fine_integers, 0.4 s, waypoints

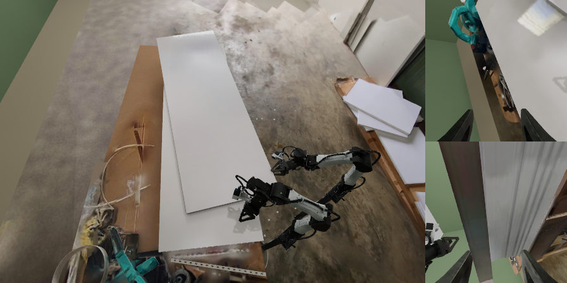R 333 141 195, 30 91 -27, -13 -24 -96, 56. L 227 501 343, -2 78 -63, 33 -59 -74, 54. Camera 127 753 1402, 42 -31 -85, -59 -81 0
33274,14143,19481,-18183,3372,-1930,5581,22653,50115,34278,-22194,-3817,-1570,5417

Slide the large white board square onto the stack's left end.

41003,-48,22454,-17138,6054,-4799,5628,33739,40358,33954,-20492,96,-1945,5508
